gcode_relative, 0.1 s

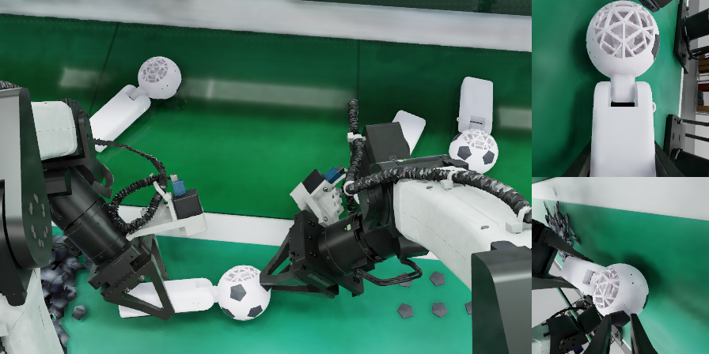R 232 10 66, -15 72 -68, -3 -69 -73, 17. L 202 138 40, -43 -65 -62, -68 -22 70, 44. Camera -20 -5 709, 52 5 -85, 10 -100 0

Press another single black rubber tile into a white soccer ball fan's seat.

T1 G91 G1 X0.0 Y0.0 Z0.0 A0.0 B0.0 C0.0 S0.0
T2 G91 G1 X0.0 Y0.0 Z0.0 A0.0 B0.0 C0.0 S0.0
